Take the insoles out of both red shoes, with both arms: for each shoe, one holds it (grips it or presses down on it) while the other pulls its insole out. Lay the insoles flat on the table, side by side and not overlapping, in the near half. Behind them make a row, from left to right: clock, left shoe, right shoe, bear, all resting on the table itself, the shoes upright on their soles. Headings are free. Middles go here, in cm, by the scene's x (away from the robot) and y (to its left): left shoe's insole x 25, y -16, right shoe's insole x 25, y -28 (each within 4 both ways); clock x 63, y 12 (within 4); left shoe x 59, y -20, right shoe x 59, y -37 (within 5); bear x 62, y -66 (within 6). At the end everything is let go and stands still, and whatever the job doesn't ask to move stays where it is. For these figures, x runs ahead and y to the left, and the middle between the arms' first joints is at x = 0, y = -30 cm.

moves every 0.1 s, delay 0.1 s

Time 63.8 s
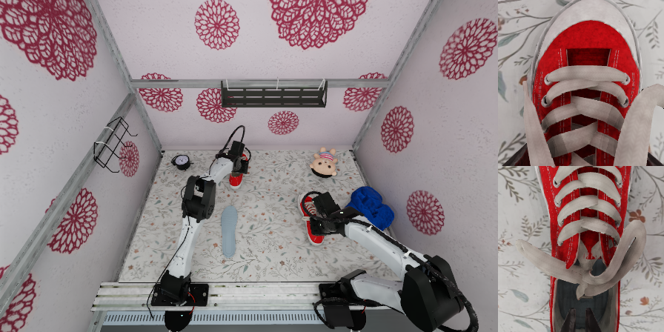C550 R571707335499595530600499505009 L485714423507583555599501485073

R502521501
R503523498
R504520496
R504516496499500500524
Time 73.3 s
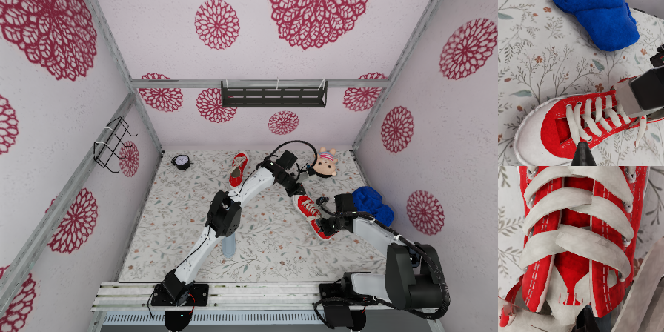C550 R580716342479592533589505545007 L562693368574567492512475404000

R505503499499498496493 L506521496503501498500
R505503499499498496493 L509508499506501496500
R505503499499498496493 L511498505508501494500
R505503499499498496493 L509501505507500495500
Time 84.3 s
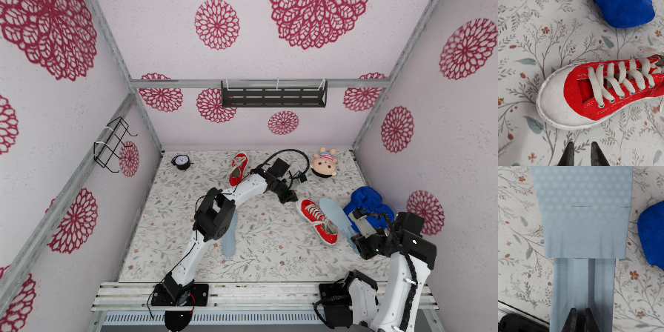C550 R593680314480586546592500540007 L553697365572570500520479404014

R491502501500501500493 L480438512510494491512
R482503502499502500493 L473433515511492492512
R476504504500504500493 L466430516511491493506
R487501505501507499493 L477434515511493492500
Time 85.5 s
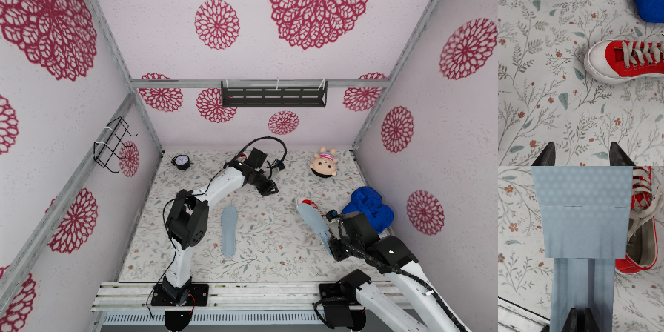C550 R570686312482590540592502539007 L526685369563575517543484411049

R475502519506517501493 L470455512511492495500
R475502520507517502493 L469455513511491495513
R471502519509515503493 L468457513512491496512
R461505518508512502493 L461460512511490497507
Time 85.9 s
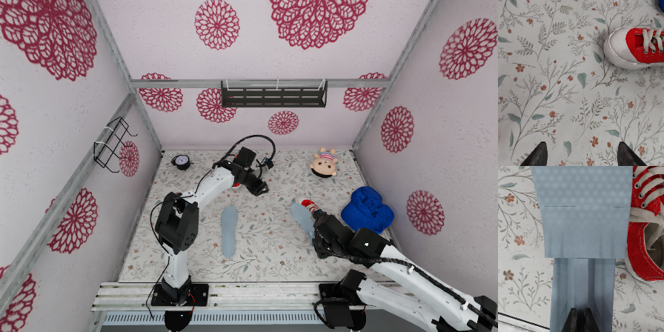C550 R561690314488591540596500529007 L514684371558578523552486416061

R469504516507510502493 L470460512511492496500
R468503518508510503493 L470459512512492496513
R464500518509509505493 L468461511512492497513
R456503517508508505493 L460463511512490498507
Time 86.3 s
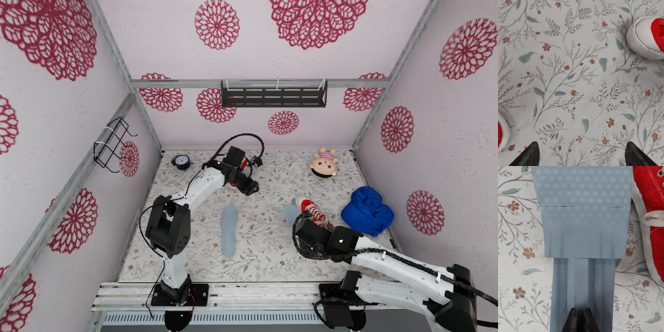C550 R552696316493591540597497523007 L503684372552580529561489421073

R463498516508507505493 L469461512512492497500
R461497517509507506493 L469461513513492497512
R458496517509507506493 L468462512513492498512
R451502517508507505493 L460464513512491499507
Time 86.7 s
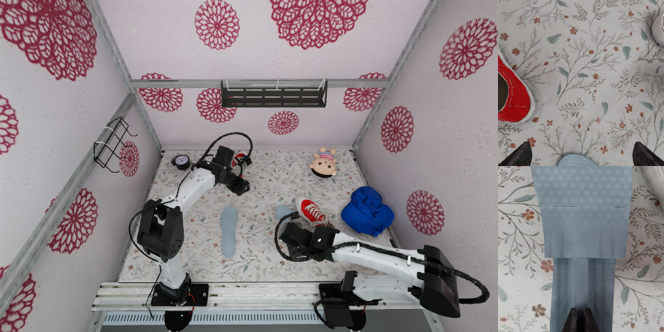C550 R543701317496592540598496518007 L491684374546582534569491428084

R461500514508505504493 L469463512513493498500
R461500514508505505493 L475463511513495498508
R459500514508506505493 L479465509513496498508
R453504515507506503493 L477465510513496499505
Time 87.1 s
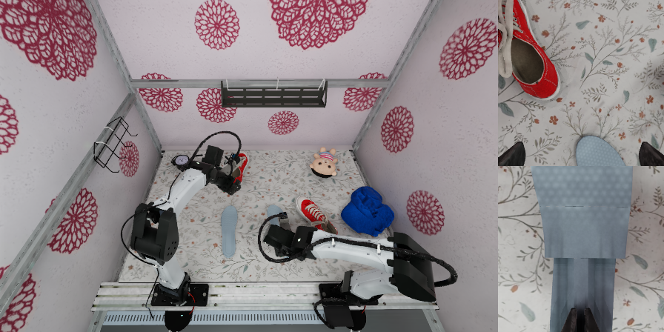C550 R532705319497591541599497514007 L481683375540583538576494435092

R462502513507505503493 L481464510513497498500
R463503512507505503493 L490464509513499497500
R465503511507504503493 L498464508513501497500
R463506511506504502493 L501465507513502497500
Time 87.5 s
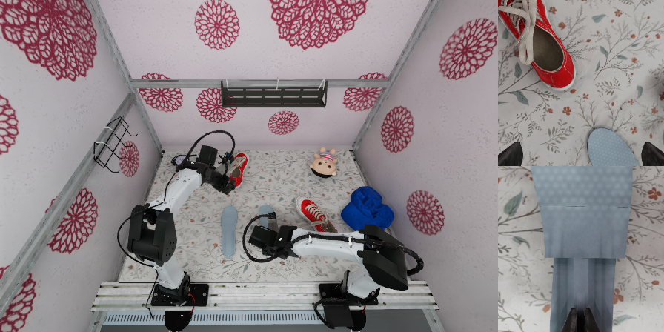C550 R521709321499591541600497509007 L476683376537584540578495438092

R469505510506503502493 L501464507513502496500
R477505509506502502493 L502464507513502496500
R482505508507501502493 L502464507513502496500
R485505507507501501493 L502467508512501496500
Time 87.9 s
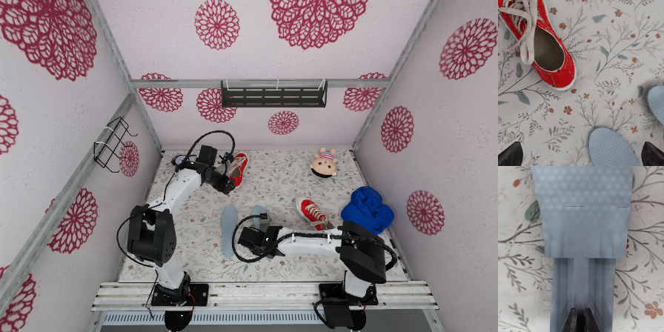C550 R515714322499591541600498507007 L476681376537583542578497437092

R485504507507500501493 L502475508510501496500
R486502507507500501493 L503486506506501497500
R486500508507500502493 L503494504503501498500
R488500507506500502493 L503498502
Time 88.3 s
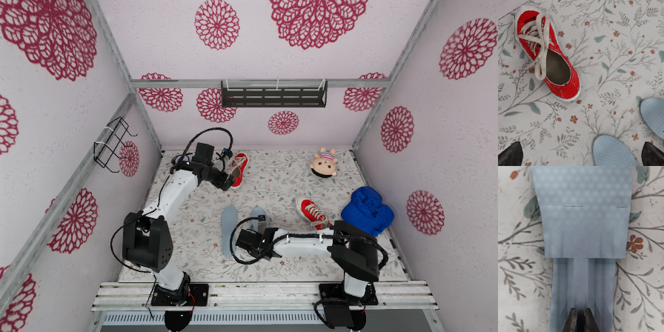C550 R514717322499591541600498506007 L476675378540578549578500437092

R489501507506500501493 L502499501
R490502507506500501493
R492501506506500500493
R493498506506500500493
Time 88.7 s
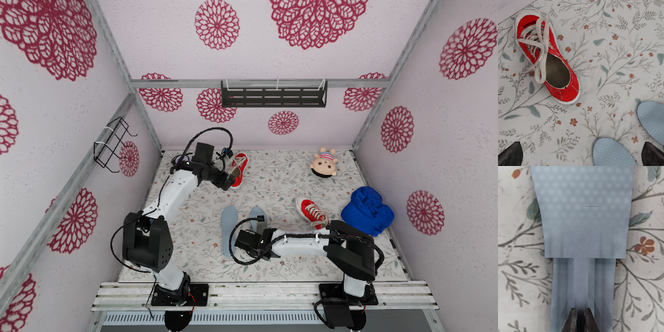C550 R512719322498591541600499506007 L476674378540577549577500437092

R494496505506499500493
R494496505506499500493
R494496505506499500493
R495496505506499499493
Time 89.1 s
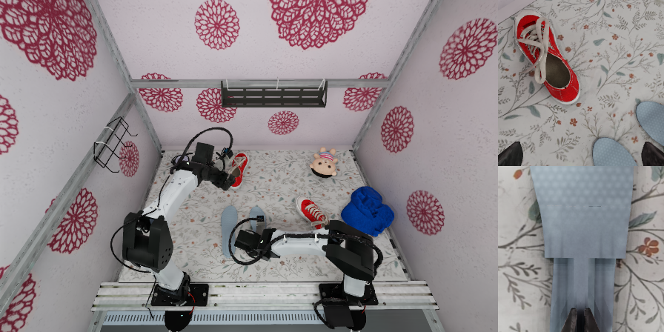C550 R512719322498591542600500506007 L476674378540577549577500437092

R496497505505499499493
R496497504504500500493
R497497503
R497498502
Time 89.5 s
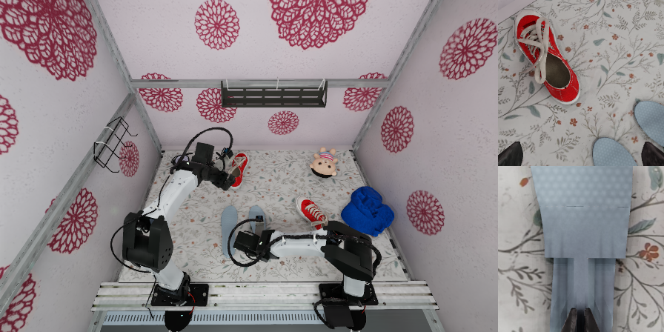C550 R511719323498589546600499506007 L476674378540577549577500437092

hold
hold
hold
hold
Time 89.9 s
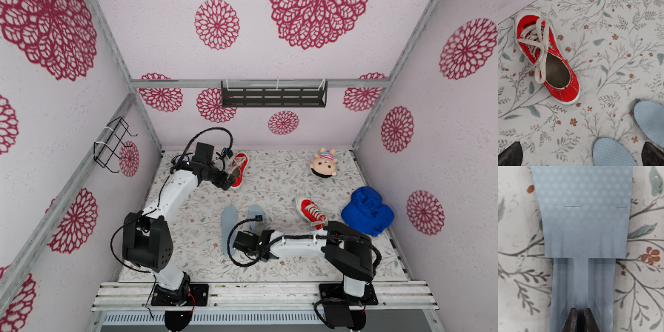C550 R511718324498588547600499506007 L476674378540577549577500437092

hold
R501501499499500500533
R501500499499500500533
R501500499499500500525
hold
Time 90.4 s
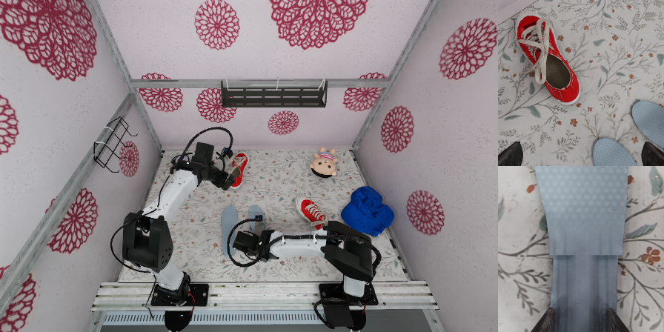C550 R511718324498588547600499506039 L476674378540577549577500437092

hold
hold
R504488499
R508476499
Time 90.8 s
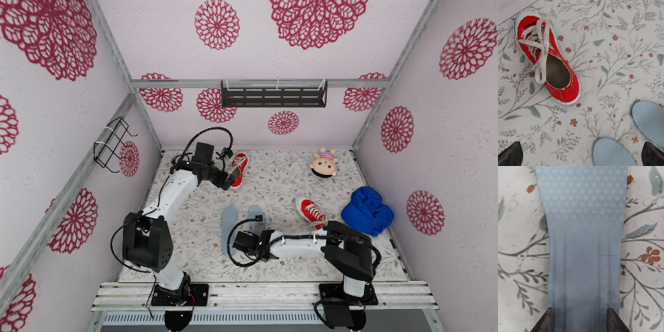C550 R511718324498588547600499506039 L476674378540577549577500437092

R520459499
R529444499
R541440501
R550446502499498499500
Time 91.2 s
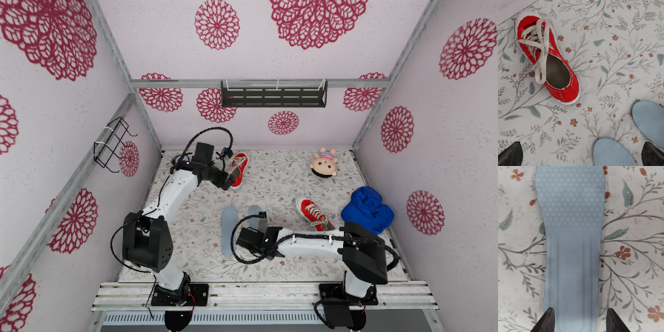C550 R516704324495588548600503505039 L476674378540577549577500437092

R555464503499495496509
R556479503499492494509
R551489503499491493505
R547494505499489495510
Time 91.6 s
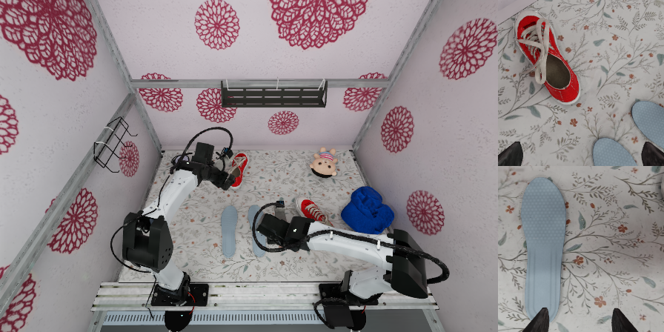C550 R531692327494587549600503507048 L476674378540577549577500437092

R545497507500487496510
R544499508501487498506
R540500510502485499510
R536500511502484500510
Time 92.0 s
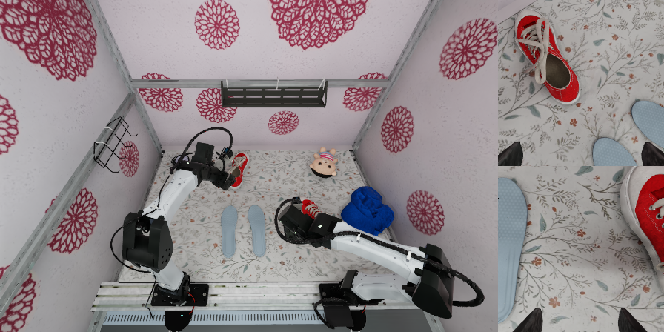C550 R547691330494587549599500513061 L476674378540577549577500437092

R533501511502484501506
R532502511503483501511
R532502511503482502510
R530502511504481502506
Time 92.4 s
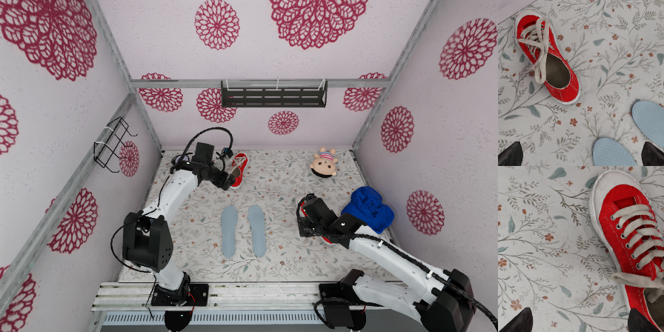C550 R562692334491587549598500519077 L476674378540577549577500437092

R528502511504480502510
R522502510505480502510
R517502509505481502506
R512500508505482502500
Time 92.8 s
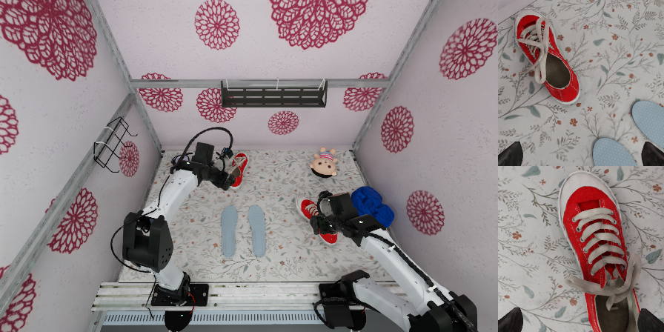C550 R575693338487586548596500527086 L476674378540577549577500437092

R504499506505484502500
R502499505505486502506
R501500505504488503506
R504501505503490503500
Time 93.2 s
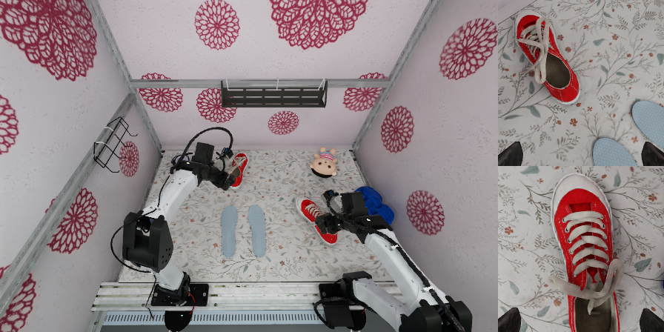C550 R578693339482585549594500535092 L476674378540577549577500437092

R503501504503491502500
R501500504504492502500
R501499504504492502500
R502499505504493503500
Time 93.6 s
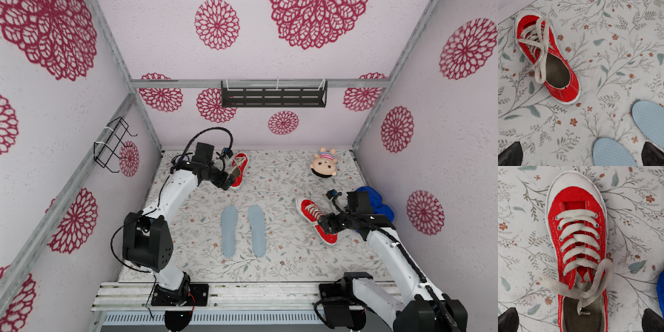C550 R581693340480585548592500539092 L476674378540577549577500437092

R501500504503494503500
R498498504504494503500
R495497503504495503500
R495497503504495502500
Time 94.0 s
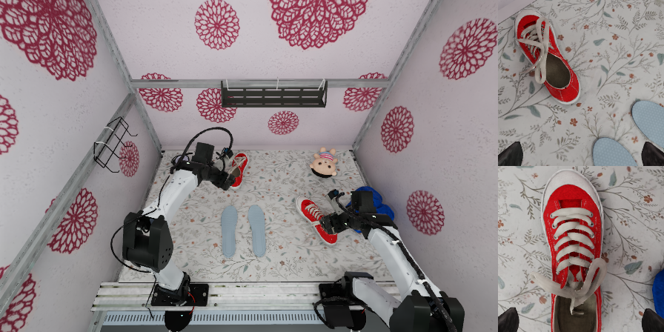C550 R583694341478585548591501541092 L476674378540577549577500437092

R495498503503496502500
R495498503503497502500
R496498502503497502500
R498499501502498502500
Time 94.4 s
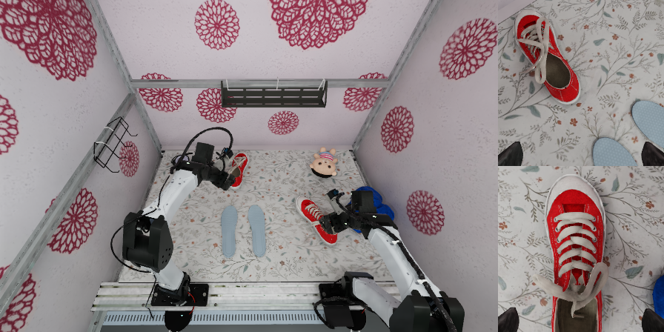C550 R582693341476584549590501543092 L476674378540577549577500437092

hold
hold
hold
hold
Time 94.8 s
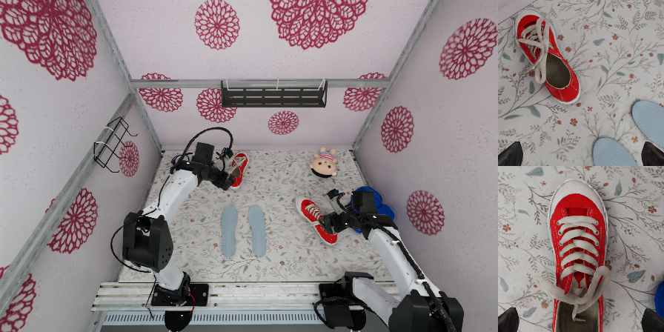C550 R581693341474583549590501544092 L476674378540577549577500437092

hold
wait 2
R498502502
R496504505
R494508510
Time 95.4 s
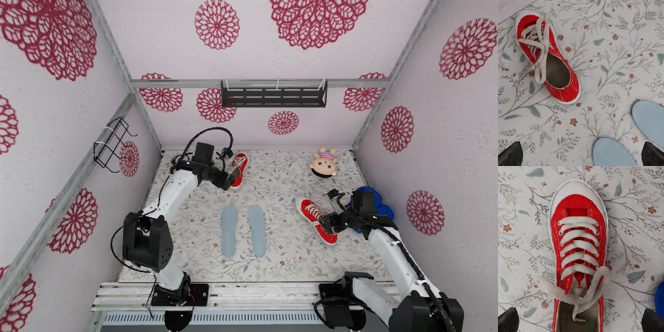C550 R581693342474583550590501544092 L476674378540577549577500437092

R492513514
R491520517
R492523520
R494526520501503499500
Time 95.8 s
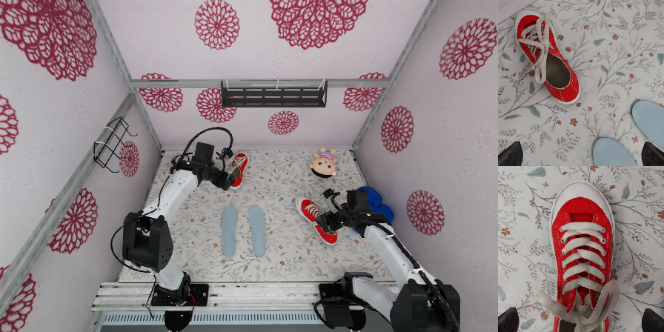C550 R578699345473584548589502546092 L476674378540577549577500437092

R495525520502504499500
R497517516502503499500
R498513515503503499500
R499511513503503499500
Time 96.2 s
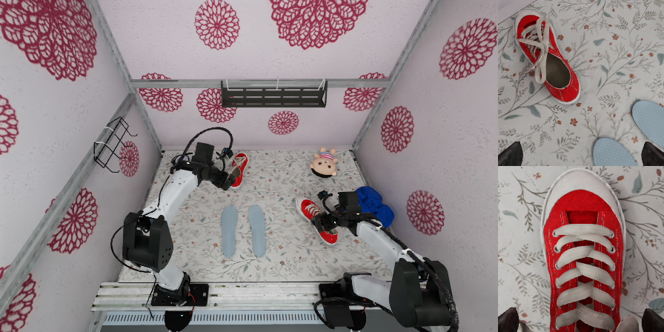C550 R577706348474584548589502545092 L476674378540577549577500437092

R498514510502503499500
R498514507
R499510507
R499508507
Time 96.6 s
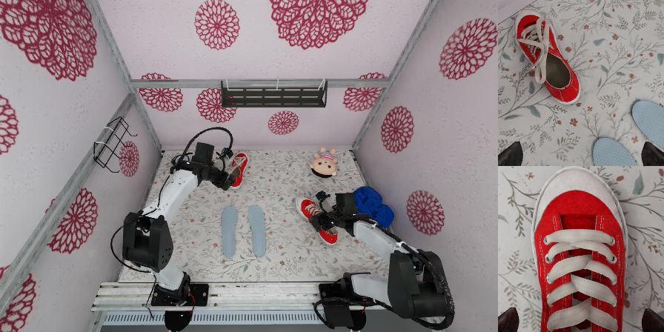C550 R577710350474583549589501545092 L476674378540577549577500437092

R499508506
R499510505
R499511504
R499509504
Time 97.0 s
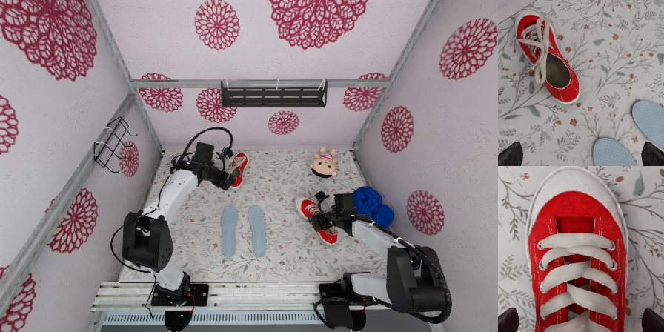C550 R576712351474583550589501545092 L476674378540577549577500437092

R499507503
R499504503
R499503502
R500504501
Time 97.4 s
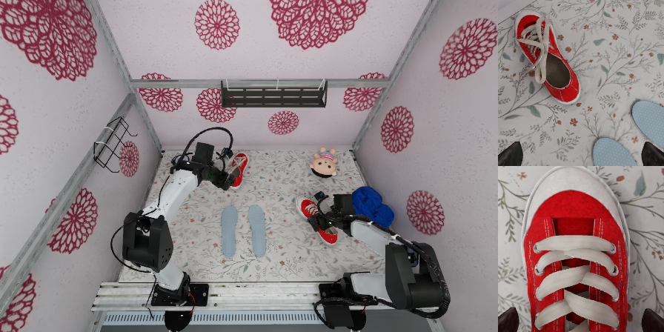C550 R576713352474582550589501545092 L476674378540577549577500437092

R500504500
R500503500
hold
hold
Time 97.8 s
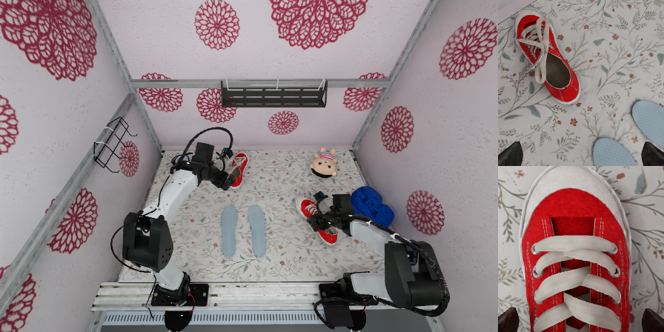C550 R576714352475583550590501543092 L476674378540577549577500437092

hold
hold
hold
R500500500500499500460
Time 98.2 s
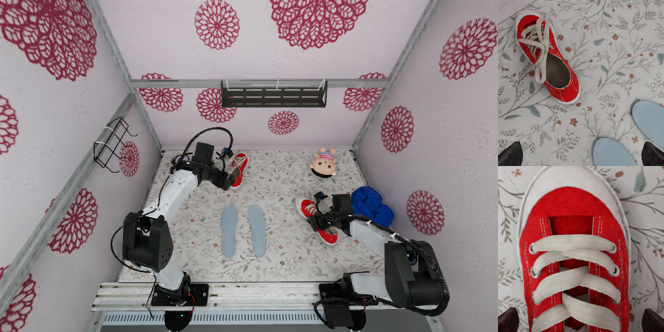C550 R576714352476583550590500543092 L476674378540577549577500437092

R500500500500499500460
R500500501500499500460
R500500501500499500460
R500500501500499500460
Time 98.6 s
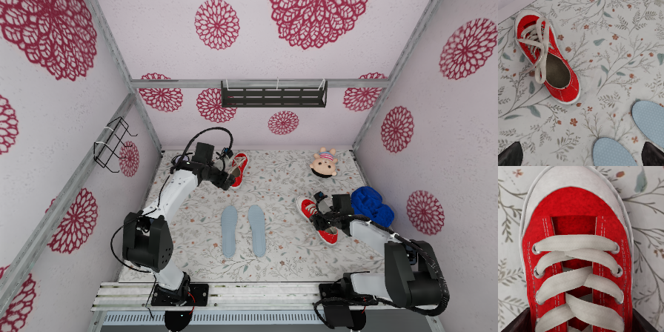C550 R576714352476583550590501543069 L476674378540577549577500437092

R500500501500500500460
R500485501503500501490
R500471501506500501490
R500458501509499502490
R498446505513499503490
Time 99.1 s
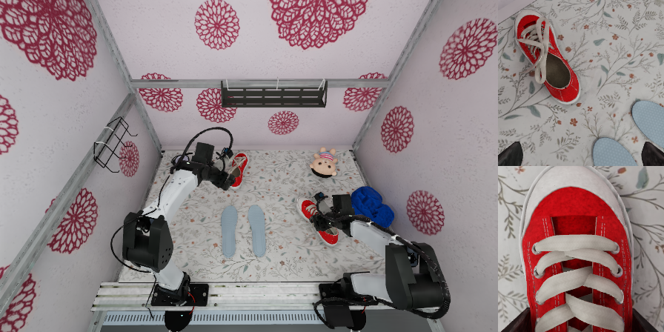C550 R576712349476584549590501543069 L476674378540577549577500437092

R498452511513499503490
R498463513511499502490
R498475511508499502490
R498480509507499502490
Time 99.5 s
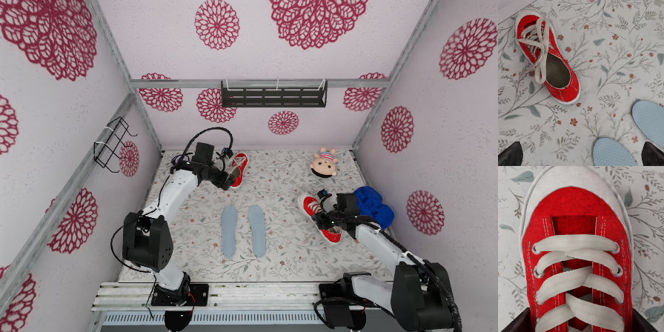C550 R576705349475581553590500543069 L476674378540577549577500437092

R498479511508499502490
R498478513509499502490
R498478513509499502490
R498482511508499502490
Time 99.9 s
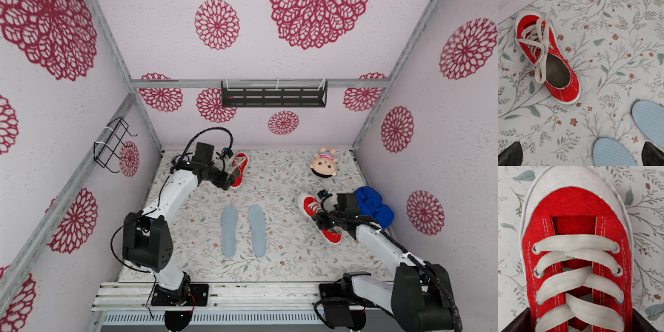C550 R576703350475580554590499543069 L476674378540577549577500437092

R498488508505499501490
R499495504
R500499502
hold
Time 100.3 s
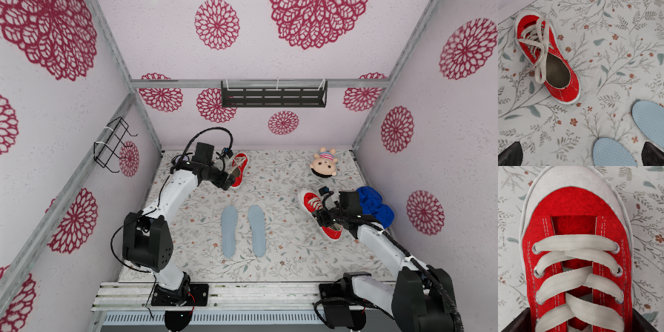C550 R576700352473577558590498544069 L476674378540577549577500437092

hold
hold
hold
hold
